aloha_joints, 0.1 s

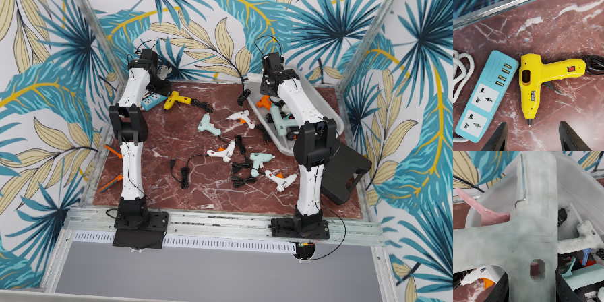R joints 18 120 114 -50 19 23, 526 -191 199, 60 -13 -79, -20 -98 1, 40. L joints 2 144 142 -65 7 18, 574 297 107, 37 -11 -92, -30 -95 -1, 50. Camera -188 -31 951, 48 2 -88, 5 -100 0
[0.029, 2.515, 2.476, -1.140, 0.125, 0.309, 0.54, 0.316, 2.087, 1.998, -0.868, 0.329, 0.404, 0.44]

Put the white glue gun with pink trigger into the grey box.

[0.029, 2.515, 2.476, -1.140, 0.125, 0.309, 0.53, 0.147, 1.986, 2.014, -0.909, 0.208, 0.259, 0.00]
